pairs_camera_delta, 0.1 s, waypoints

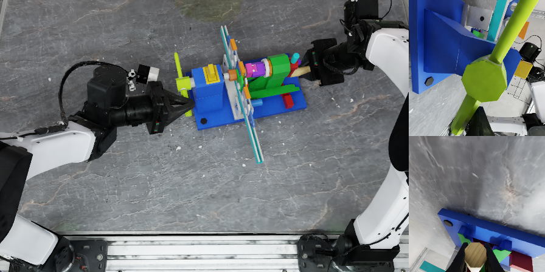R 242 -159 863, -41 7 91, 20 98 1, 20. L -35 -69 763, 90 -15 41, 26 -58 -77, 0. Camera 815, 1 -32 -95

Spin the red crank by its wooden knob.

R: position x=+1 y=+1 z=+1 rotation rx=+1.0 ry=-0.3 rz=-0.6 grip=-4 | L: position x=+0 y=+0 z=+0 rotation rx=+0.0 ry=-0.2 rz=+0.4
